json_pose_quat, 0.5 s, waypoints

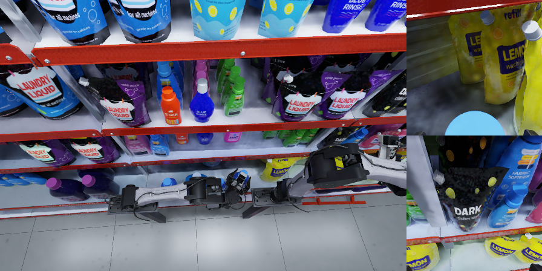R 101 -598 228, 81 -14 -57, -11 -99 8, 92. L 139 -205 -117, 79 -60 -14, -61 -79 -1, 74. Camera -164 21 941, 46 -3 -89, -5 -100 0
{"right": {"position": [0.101, -0.598, 0.228], "rotation": [0.061, 0.885, -0.033, 0.460], "gripper": 0.092}, "left": {"position": [0.139, -0.205, -0.117], "rotation": [0.206, 0.714, -0.247, 0.622], "gripper": 0.074}}

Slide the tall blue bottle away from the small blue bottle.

{"left": {"position": [0.140, -0.206, -0.117], "rotation": [0.206, 0.713, -0.247, 0.623], "gripper": 0.000}}
